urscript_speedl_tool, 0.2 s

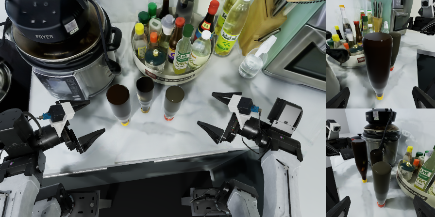R 163 591 237, -87 13 47, 48 -1 88, 94. L -152 620 217, 85 14 51, 52 -1 -85, 94. Camera 802, 6 93 37, 100 -6 0

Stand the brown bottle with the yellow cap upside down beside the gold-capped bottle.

halt
